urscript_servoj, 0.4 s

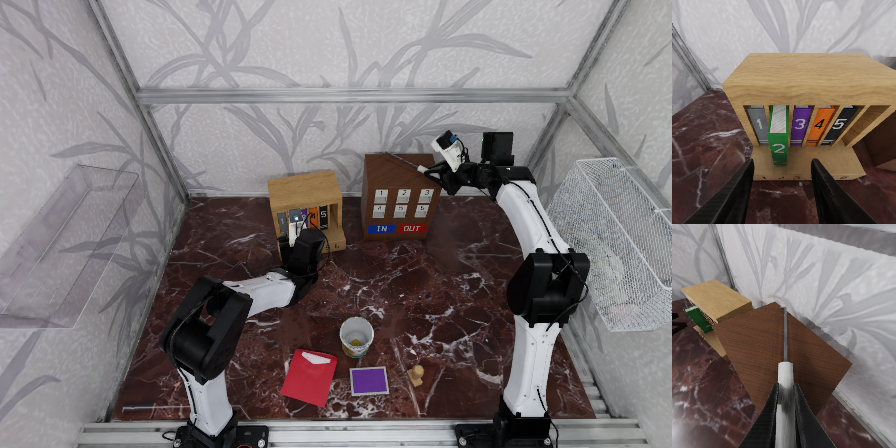R joints 0 126 125 -36 -41 -33, 584 -199 262, 61 65 -46, 76 -65 9, 16. L joints -29 105 57 22 -38 -17, 472 159 139, 92 19 -35, 21 -98 1, 57. Camera -119 59 889, 64 0 -77, -1 -100 0
servoj([-0.0004, 2.2042, 2.1783, -0.6336, -0.7104, -0.5701]) # right
rq_move(213) # right
servoj([-0.5051, 1.8396, 0.9947, 0.3915, -0.6664, -0.2992]) # left
rq_move(101) # left

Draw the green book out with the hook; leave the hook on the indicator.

servoj([0.0008, 2.2096, 2.1412, -0.6398, -0.7336, -0.5686]) # right
rq_move(254) # right
rq_move(100) # left
